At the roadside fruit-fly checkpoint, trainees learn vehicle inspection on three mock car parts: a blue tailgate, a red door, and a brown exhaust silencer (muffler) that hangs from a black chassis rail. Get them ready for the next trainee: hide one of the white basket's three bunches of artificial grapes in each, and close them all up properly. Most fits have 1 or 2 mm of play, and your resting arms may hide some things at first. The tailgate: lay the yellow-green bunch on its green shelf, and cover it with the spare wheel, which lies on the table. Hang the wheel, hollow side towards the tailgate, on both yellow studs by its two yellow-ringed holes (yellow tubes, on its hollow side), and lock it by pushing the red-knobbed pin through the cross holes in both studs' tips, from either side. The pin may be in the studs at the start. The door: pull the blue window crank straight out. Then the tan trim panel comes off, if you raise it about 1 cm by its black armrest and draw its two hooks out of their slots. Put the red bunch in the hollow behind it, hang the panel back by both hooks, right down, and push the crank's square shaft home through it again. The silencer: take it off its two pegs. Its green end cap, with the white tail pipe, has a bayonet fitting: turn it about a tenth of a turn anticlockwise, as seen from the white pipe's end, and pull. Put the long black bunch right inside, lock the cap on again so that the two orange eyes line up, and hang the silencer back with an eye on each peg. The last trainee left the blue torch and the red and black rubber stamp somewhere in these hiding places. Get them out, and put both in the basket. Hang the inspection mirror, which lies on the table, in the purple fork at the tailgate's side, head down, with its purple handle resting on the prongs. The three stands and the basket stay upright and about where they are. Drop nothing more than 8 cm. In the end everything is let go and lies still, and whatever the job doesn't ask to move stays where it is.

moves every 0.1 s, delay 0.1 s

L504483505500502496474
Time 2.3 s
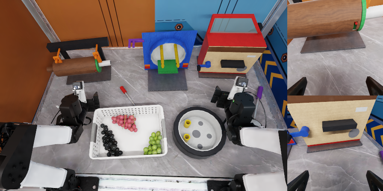C560 R584661348523534591597501475099 L421666350488541591599511508098

L508466509499504493474
L512446510499505490487
L513436508499506488500
L513444493495507487500
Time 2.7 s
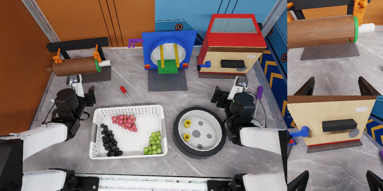C560 R584661348523534591597501475099 L423654353493538592600505505073

L513455481490507487500
L524463468487510485500
L534463461486512484500
L551481455482516482500
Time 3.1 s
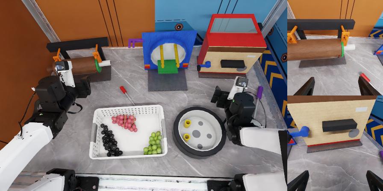C560 R584661348523534591597501475099 L427634350505539592600493498073

L564498453479519481500
L572520456476521483500
L572531459475520485500
L569530459477519487500
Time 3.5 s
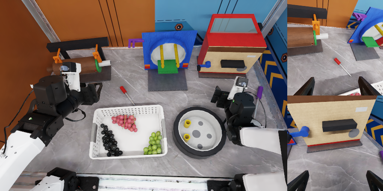C560 R584661348523534591597501475099 L447632337530552580595475481073

L566527460479517488500
L562526456479516489500
L559527452479515491500
L554530446477514493500
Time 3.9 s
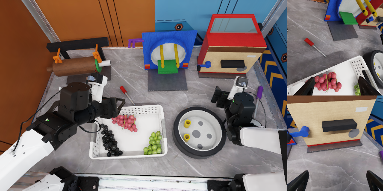C560 R584661348523534591597501475099 L471641321553563557585459467073

L549533442475513495500
L541535439470508497500
L536536437466504499500
L525533443463494502500
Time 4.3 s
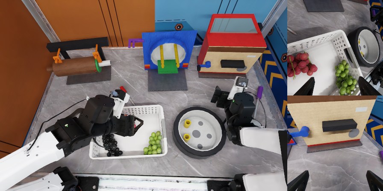C560 R584661348523534591597501475099 L485649305561572534579449465073

L517528451462486505500
L507515471473486504500
L503502487484489502500
L500495496492493500500
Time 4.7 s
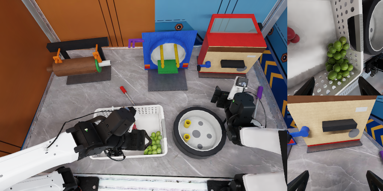C560 R584661348523534591597501475099 L491659290555583513584446490073

L501494498496496500500
L501494499498498499500
L501495500
L501495500
